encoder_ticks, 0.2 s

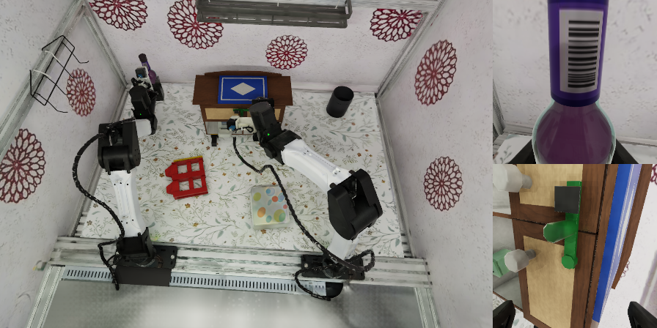R joints 36 104 78 -9 24 -75, 456 -46 206, 87 13 -47, 47 7 88, 93. L joints 9 141 91 46 0 1, 661 398 121, 99 14 -7, 14 -99 0, 53. Camera -122 -21 935, 46 1 -89, 5 -100 1
2459,3229,2940,1951,2321,1199,93,2149,3657,3084,2572,2045,2055,53

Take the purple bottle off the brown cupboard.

2459,3229,2940,1951,2321,1199,93,2148,3681,3082,2591,2043,2054,40
